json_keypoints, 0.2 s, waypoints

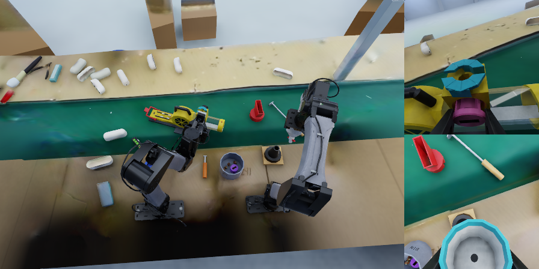R 236 -321 233, 35 -14 -93, -35 -94 1, 56. L 356 41 109, 92 -29 -25, -34 -92 -17, 33. Camera -193 49 982, 48 -1 -88, -6 -100 -2
{"right": {"points": [194.0, -304.3, 344.0, 248.9, -285.4, 232.3, 222.5, -356.6, 233.0]}, "left": {"points": [245.3, 76.4, 139.2, 347.0, 16.7, 104.7, 365.1, 65.7, 114.0]}}

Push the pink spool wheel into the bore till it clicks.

{"right": {"points": [194.2, -304.4, 344.1, 241.9, -304.9, 232.6, 229.9, -337.2, 233.0]}, "left": {"points": [247.4, 75.7, 135.5, 354.9, 30.5, 105.6, 361.7, 48.9, 109.1]}}
